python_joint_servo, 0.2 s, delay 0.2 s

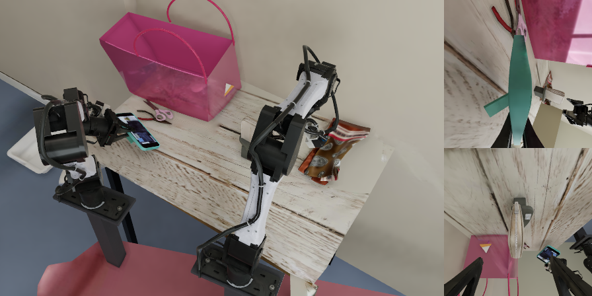R joints -5 112 105 -80 -27 97, 382 -160 181, 5 46 -89, -99 10 0, 84. L joints 39 62 23 -32 54 -21, 222 262 91, 70 -45 -55, 46 -31 83, 10. Camera -449 -423 1064, 58 31 -75, 48 -88 1
right.servo_j([-0.085, 1.956, 1.829, -1.401, -0.467, 1.685])
right.gripper.move(0.084)
left.servo_j([0.687, 1.083, 0.393, -0.565, 0.949, -0.369])
left.gripper.move(0.010)

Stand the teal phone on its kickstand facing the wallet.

left.servo_j([0.368, 0.851, 0.394, -0.344, 0.892, -0.228])
left.gripper.move(0.000)
